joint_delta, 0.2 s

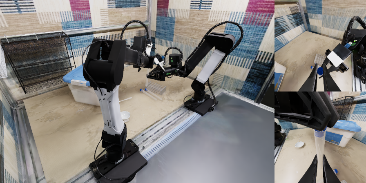R joints 15 72 10 53 -48 -10, 247 -107 158, 44 89 -11, 90 -44 4, 13. L joints -57 87 63 0 7 4, 246 -105 247, 39 -82 -41, -90 -43 1, 14. Camera -327 460 564, 65 -54 -54, -64 -77 0

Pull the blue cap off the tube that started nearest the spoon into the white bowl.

R499504493482504501487 L502485508519504500486
